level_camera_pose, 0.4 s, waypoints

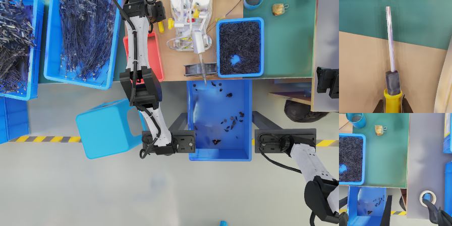R 330 709 27, -3 88 47, 100 -1 7, 92. L -206 1015 257, 13 97 22, 97 -18 19, 17. Camera 1032, -15 98 -13, 99 16 0
R582677257497588547600499507092 L449754314513597522597482519017

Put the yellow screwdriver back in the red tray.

L448750317513597522597482519000
